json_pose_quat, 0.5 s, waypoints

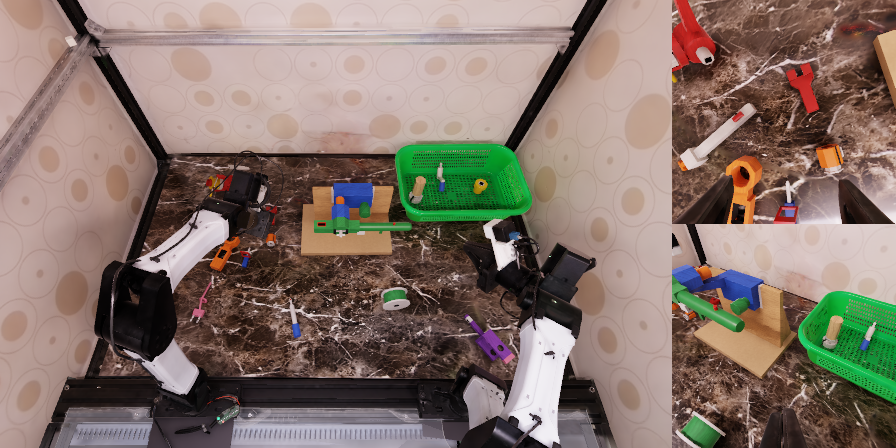R 273 -305 236, 78 52 -36, 55 -83 -1, 0. L 423 208 118, 53 5 -85, -25 -95 -21, 67. Camera -89 -15 912, 53 0 -85, 0 -100 0
{"right": {"position": [0.273, -0.305, 0.236], "rotation": [0.167, -0.789, -0.237, -0.541], "gripper": 0.000}, "left": {"position": [0.423, 0.208, 0.118], "rotation": [0.067, -0.949, 0.151, -0.267], "gripper": 0.067}}

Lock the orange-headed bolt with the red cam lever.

{"right": {"rotation": [0.168, -0.790, -0.236, -0.541]}, "left": {"position": [0.500, 0.189, 0.072], "rotation": [0.002, -0.990, -0.032, -0.137], "gripper": 0.066}}
